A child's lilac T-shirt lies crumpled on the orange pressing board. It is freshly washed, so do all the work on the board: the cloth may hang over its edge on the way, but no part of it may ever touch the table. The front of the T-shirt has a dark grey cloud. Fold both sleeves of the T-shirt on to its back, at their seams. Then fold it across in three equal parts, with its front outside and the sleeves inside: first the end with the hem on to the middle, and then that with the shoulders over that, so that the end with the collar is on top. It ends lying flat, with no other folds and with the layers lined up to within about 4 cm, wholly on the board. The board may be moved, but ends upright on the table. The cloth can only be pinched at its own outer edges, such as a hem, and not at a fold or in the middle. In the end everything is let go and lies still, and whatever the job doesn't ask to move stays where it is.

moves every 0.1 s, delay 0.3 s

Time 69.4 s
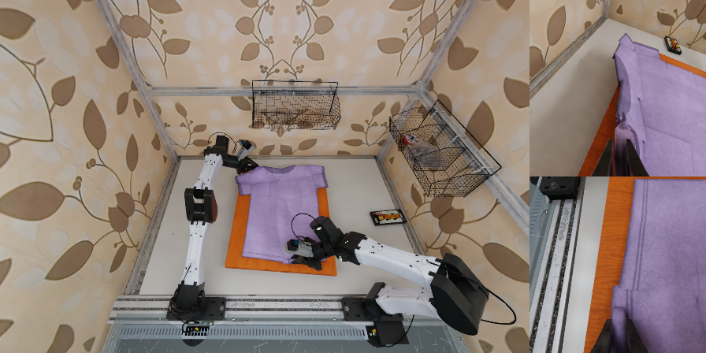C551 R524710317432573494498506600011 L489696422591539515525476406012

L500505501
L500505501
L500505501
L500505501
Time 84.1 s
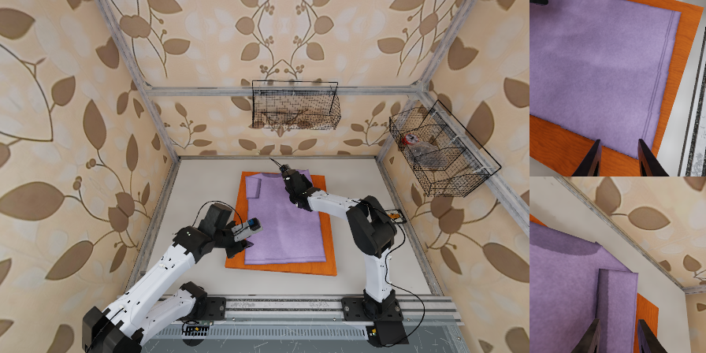C551 R538701407520552583572434524031 L487688324564574520527503404032

R527462497494481532500 L506527490500509493500
R528479483489474526500 L509507500504505492500
R514495468485466518500 L509497503504503492500
R494503440484460511500 L507493502503502493500
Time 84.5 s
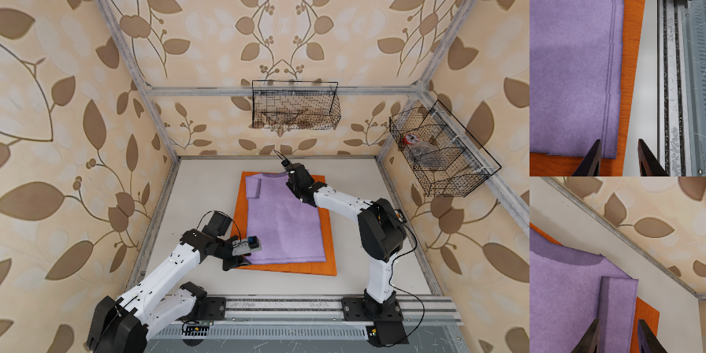C551 R539692407505557582579448531031 L486702316566575501511492401032

R483505417484458508500 L506493499502502494500
R487503404485461506500 L504494498501502495500
R491499403487465506500 L504495497500502496500
R495501405488469505500 L503495497500502496500
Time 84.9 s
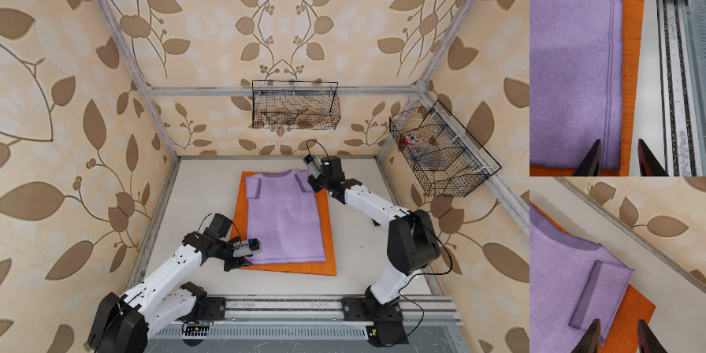C551 R549689396472567569574469559031 L488703317568573502508495400032

R497507403487471503500 L502496498
R497510402486472503500 L501497499
R498510401486472503500
R498510400485471503500
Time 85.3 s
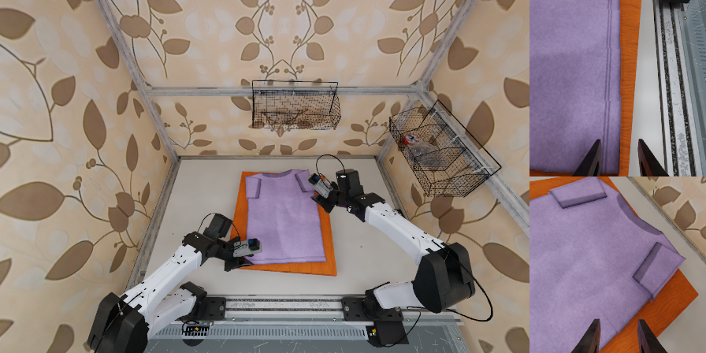C551 R548686369450570551554478582031 L488702316571571501507495400032

R498511398483469503500
R499513403481465503500
R499515408479462503500
R499532430481468503500
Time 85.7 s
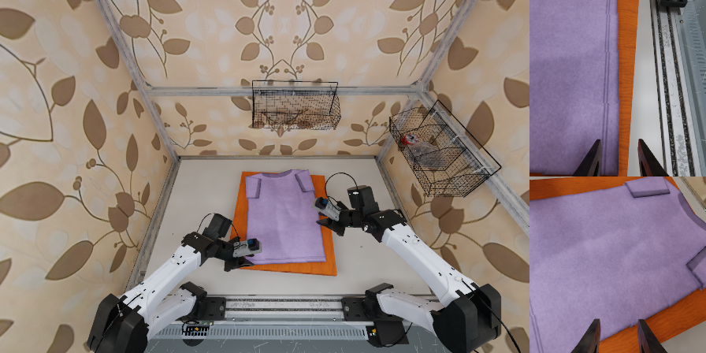C551 R549686343439572532532486594031 L489702316571570501506495400032

R499546450484475503500
R499548468488485503500
R499539480493491504500
R497517490498495505500
